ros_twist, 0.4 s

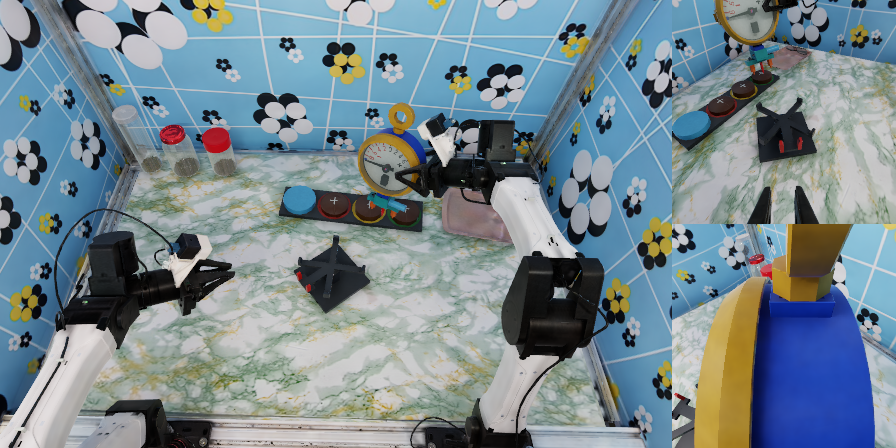R 489 -172 240, 42 82 -39, 83 -52 -21, 58. L 254 172 215, 44 -84 -33, -89 -46 0, 15. Camera -93 -31 884, 56 1 -83, 2 -100 1

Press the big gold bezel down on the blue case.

right_twist: {linear: {x: -0.090, y: 0.130, z: 0.045}, angular: {x: 0.54, y: 0.61, z: -0.37}}
right_gripper: {position: 0.017}
left_twist: {linear: {x: 0.000, y: 0.000, z: 0.000}, angular: {x: 0.00, y: 0.00, z: 0.00}}
left_gripper: {position: 0.015}
